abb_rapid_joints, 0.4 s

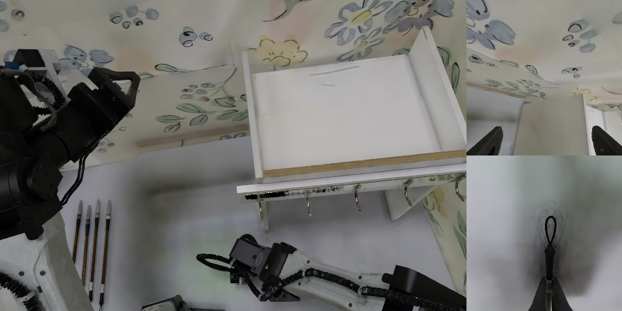R joints 66 95 50 -45 3 -27, 111 0 13, 4 -4 -100, 100 7 4, 6. L joints 18 80 117 -72 28 -30, 325 253 455, 83 -23 -51, 19 -74 65, 88. Camera 38 5 881, 40 14 -91, 5 -99 -13
T_ROB_R: MoveAbsJ [66.3,95.4,49.8,-45.3,2.9,-27.4], vmax, fine, tool0;
T_ROB_R: g_MoveTo 5.9;
T_ROB_L: MoveAbsJ [18.2,80.4,117.4,-72.4,28.3,-29.9], vmax, fine, tool0;
T_ROB_L: g_MoveTo 88.2;

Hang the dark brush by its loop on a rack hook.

T_ROB_R: MoveAbsJ [71.8,84.6,49.0,-44.5,16.6,-17.7], vmax, fine, tool0;
T_ROB_R: g_MoveTo 0.0;
T_ROB_L: g_MoveTo 89.0;
